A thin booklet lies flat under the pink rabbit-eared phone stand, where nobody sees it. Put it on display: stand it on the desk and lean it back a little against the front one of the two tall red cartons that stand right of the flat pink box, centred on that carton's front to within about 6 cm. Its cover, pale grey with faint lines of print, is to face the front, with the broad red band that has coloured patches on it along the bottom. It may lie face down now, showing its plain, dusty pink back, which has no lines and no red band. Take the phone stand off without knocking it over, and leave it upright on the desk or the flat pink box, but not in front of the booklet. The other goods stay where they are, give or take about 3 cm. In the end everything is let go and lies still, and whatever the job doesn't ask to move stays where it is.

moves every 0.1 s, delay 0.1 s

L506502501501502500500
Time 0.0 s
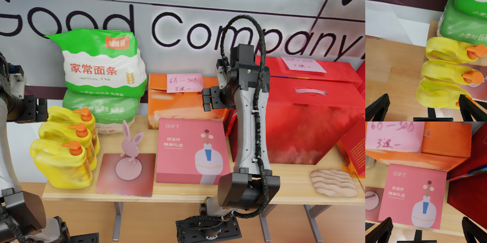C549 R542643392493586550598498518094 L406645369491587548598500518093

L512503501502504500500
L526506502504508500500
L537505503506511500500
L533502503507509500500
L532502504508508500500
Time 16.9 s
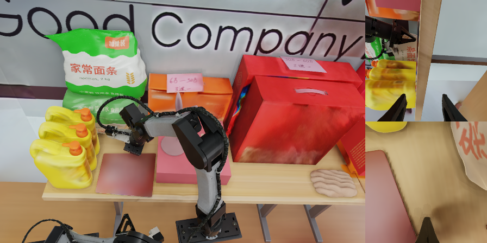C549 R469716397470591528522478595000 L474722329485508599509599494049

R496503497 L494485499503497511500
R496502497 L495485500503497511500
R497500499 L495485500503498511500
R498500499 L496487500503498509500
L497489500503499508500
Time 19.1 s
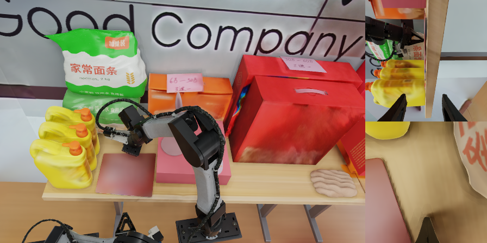C549 R466718398466589529521477595000 L473718329482503598500600497049

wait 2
R501502497
R501503496
R502504490
R504506486
R507506479
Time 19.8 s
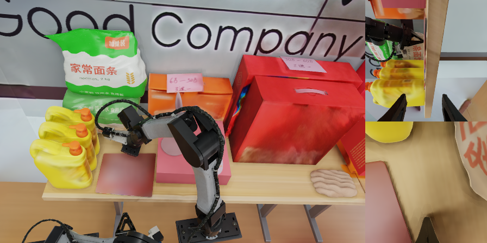C549 R465718397465589529520477595000 L473718329482503598501600497049

R510506473
R512506469497502497500
R514506469497502497500
R516506470497503497500
R516506472496503496500
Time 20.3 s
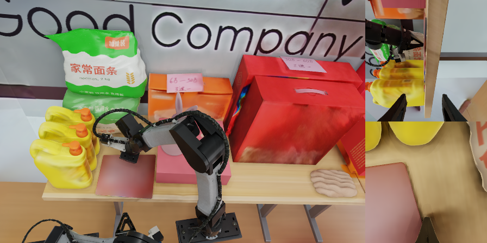C549 R464718390462587531519475595000 L473718329482503598501600497049

R515506477496503496500
R515506480496503496500
R516505481496504496500
R515506480496503496500
R515506480496503496500
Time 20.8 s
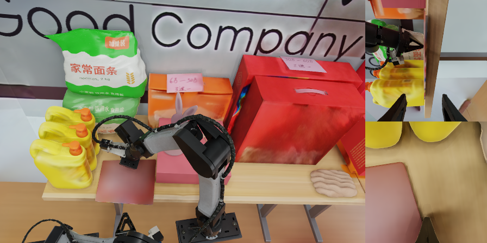C549 R465718384462587531519475595000 L473718329482503598501600497049

R515506483496503496500
R515507483496503496500
R515507482496503496500
R515507483496502496500
R515508485496502495500
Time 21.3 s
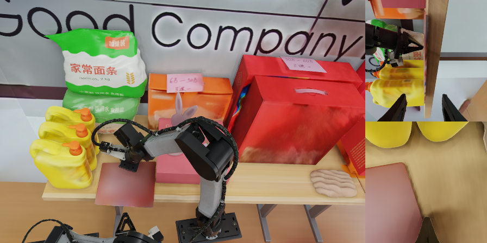C549 R465717381462587531520475595000 L473718329482503598501600497049

R515508488496502495500
R515508488496502495500
R515508488496502495500
R515508488496502495500
R514508490496502495500
R512507493497501496500
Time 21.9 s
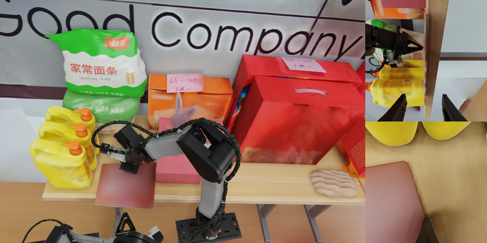C549 R466717379462587531520475595000 L473718329482503598501600497049

R510507495497501496500
R509507495497501496500
R508507496497501496500
R508507496498500496500
R508503497498500496500 L500501505500500500495
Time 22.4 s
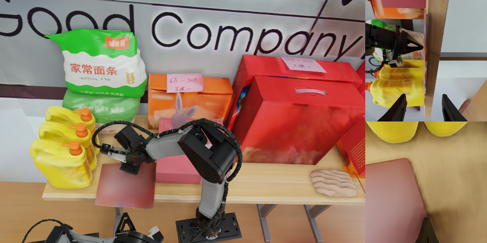C549 R467717379463588531521476595000 L473718329482503598501600497049

R508499499498500496500 L499501511500500500495
R508490501497501497500 L498502522499500500493
R506480505498501499500 L498502532499500500495
R503465506497503504500 L499502534499501500494
R500451510498505511500 L502503531499503500500
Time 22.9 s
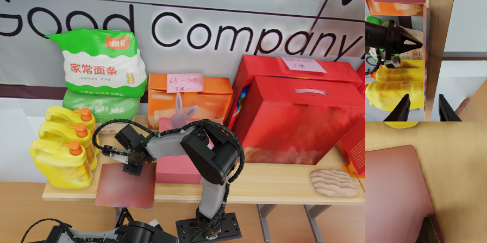C549 R471717376469592526520480596000 L472718335479504598501600496039

R490450515501505514500 L505503520499505500500
R487442515502507519500 L506502513500505500500
R489442511500508521500 L506502509500505500500
R491445511500508521500 L503502507501504500500
R493442510500509523500 L501501506
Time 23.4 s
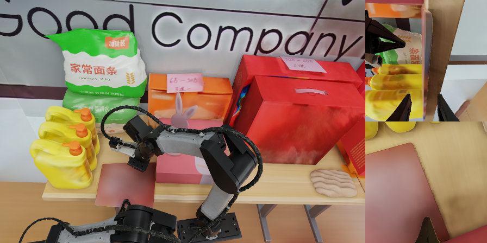C549 R476706374465591521529489595000 L472719342481506598501600494036

R497442508498510523500 L501500504
R497446508498509522500 L501501504
R501446506497510522500 L500501504500501500471
R504446505497510522500 L500501503500501500471
R504449505498509521500 L500500502500500501487
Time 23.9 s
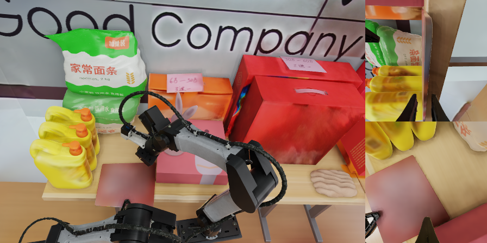C549 R481693372452586519543504590000 L472719342482505598501600495013

R507447505497509521500 L501498501500500500495
R510448503496509522500 L501496501500500500495
R508452505498508520500 L500496501
R511446505498509521500 L499488499500500500504
R515442504497510522500 L498479498
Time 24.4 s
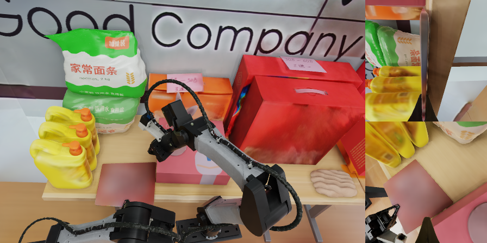C549 R490682370442580517555522581000 L472718343482505598501600495003

R519437507496513524500 L496466497500500500496
R520435506496513525500 L495456495
R518436506496513524520 L494451494500500502500
R517437508496512523520 L494451494499500502498
R515436511497512523540 L498456494497502499498
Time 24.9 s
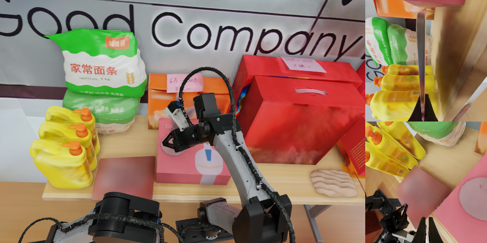C549 R502667370431569521565546561013 L471705343483506598506600494003

R515436514498513523528 L502460495495504497498
R516436518499513523528 L509465495493507494498
R516436521499513522514 L515469496492509492498
R517434525500513521507 L520468497490512489498
R518433527500513521500 L524465497490513488498
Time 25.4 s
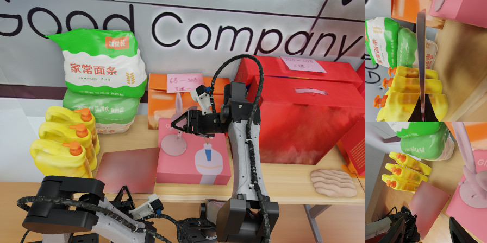C549 R511649375422555531563569537060 L473688341491516598523596486003

R520432529500513521500 L525458498489515488498
R521432530499513521500 L526455499488517490498
R521432531499513520500 L525449501487519491498
R521433532498512520500 L524443505487521491498
R521434533497511520500 L524436508491525492498
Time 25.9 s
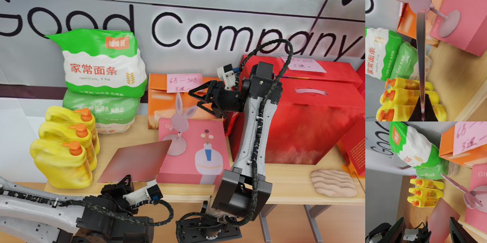C549 R521629386419540543550586514060 L477670342512531594539586467003

R521435533496511520500 L524433510494528493498
R518439533494509520500 L524430514501531493498
R514441531493508520500 L527426516506533493498
R507451526495505516500 L530430516511532493498
R502461522498504513500 L534432514514531493498
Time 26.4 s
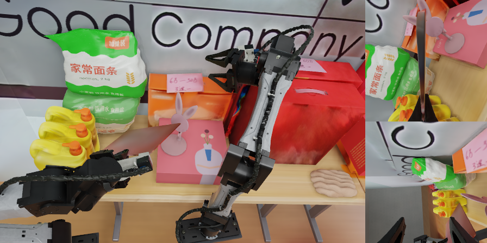C549 R528611399418528550528596492060 L476649350534537587536580452003

R499467519501502509500 L535436511516529492498
R495471517506501506500 L533435513518528491498
R491474517509500503500 L532431515521526489498
R491478515511500501500 L530431515522524489498
R493478511513500498500 L530429516524525488498
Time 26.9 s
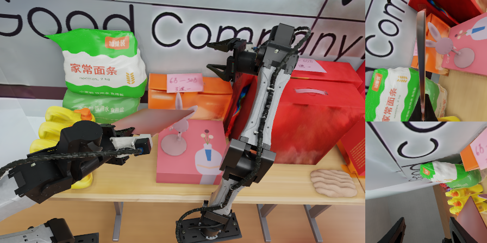C549 R527607405416524549513596477060 L480637359552529580525584453003

R495476508516501496500 L528427518526525488498
R497477505517501495500 L524430516525523489498
R499478504517501495500 L523429517527525489498
R500478503517501495500 L521431519528526490498
R501478502516501495500 L517432515527524490498
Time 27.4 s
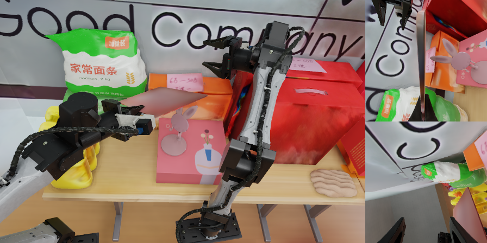C549 R525607408416523549511596475060 L485628372566518573521589459003

R501479501516501495500 L515435516528526491498
R501479501516501495500 L513438517528527492498
R501480501516500495500 L510444514527524493498
R501483502513500496500 L507451514526526495498
R501489504510500497500 L505455511526526496498
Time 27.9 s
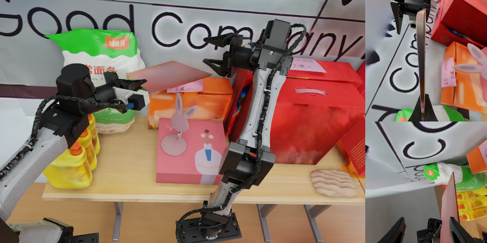C549 R524604407417521551513597482060 L486619387580503560520593468003

R501493504507500498500 L501457513525525497498
R501497503504500499500 L501464509523523498498
L502469502520521498498
L501471498518518499498
L501474496516515499498
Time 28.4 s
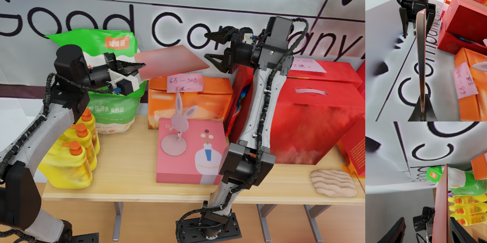C549 R525601408417519553516598490060 L484614398590494542518596477003

L501476496514513499498
L501480496512511499498
L501483498511509500498
L500484499511508500498
L499484500510508500498
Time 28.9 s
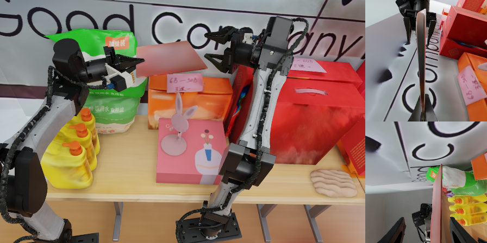C549 R525601408417519553516598490060 L483612399594491532516597481003

L499486500510507500498
L500487498509506500498
L501487496508505500498
L502486495508504500498
L501486495508504499498
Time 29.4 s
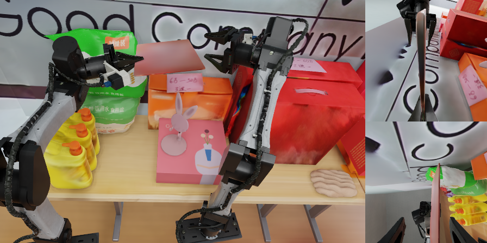C549 R525601408417519553516598489060 L482612401595490528515597483003

L501487496507503499498
L501488497507503500498
L501490498505502500498
L501493498504502500498
L500497498
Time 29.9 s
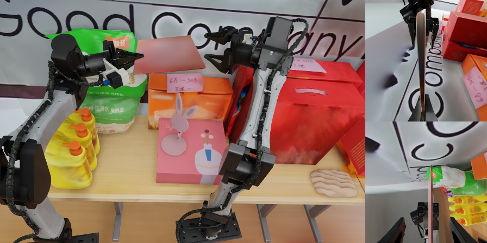C549 R525601408417519552516598489060 L483609400596488525515598488003

hold
hold
hold
hold
R493502504500500500488
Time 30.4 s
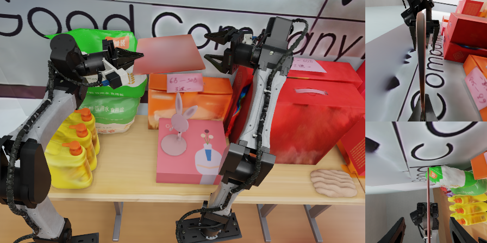C549 R525601408417519552515598489060 L483608399596488524515598489003

R486503507499501500488
R480504511499501500474
R481500513501502499480
R486498514502503499490
R490497513502504499500
